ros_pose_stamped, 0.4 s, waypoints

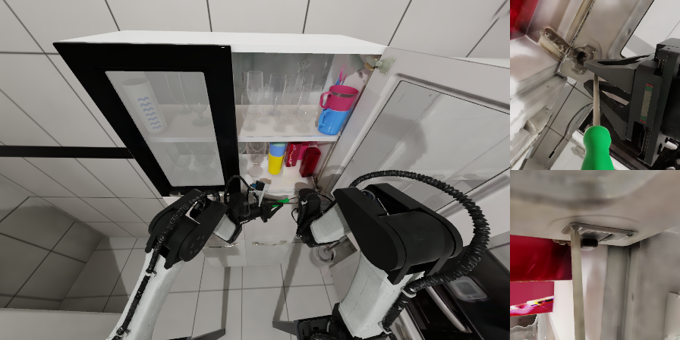R 412 -296 41, 82 -43 -38, -45 -7 -89, 21. L 377 -163 43, 22 -97 -4, -84 -21 50, 19. Camera 54 -21 582, 69 -9 -72, -11 -99 2
right_pose: {position: {x: 0.4115, y: -0.2964, z: 0.0410}, orientation: {x: -0.525, y: 0.645, z: -0.510, w: 0.219}}
right_gripper: {position: 0.0212}
left_pose: {position: {x: 0.3772, y: -0.1635, z: 0.0433}, orientation: {x: 0.660, y: -0.290, z: 0.413, w: 0.557}}
left_gripper: {position: 0.0188}

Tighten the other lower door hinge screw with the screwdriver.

right_pose: {position: {x: 0.4140, y: -0.2949, z: 0.0461}, orientation: {x: -0.522, y: 0.639, z: -0.517, w: 0.229}}
right_gripper: {position: 0.0216}
left_pose: {position: {x: 0.3823, y: -0.1665, z: 0.0499}, orientation: {x: 0.487, y: -0.527, z: 0.606, w: 0.342}}
left_gripper: {position: 0.0000}
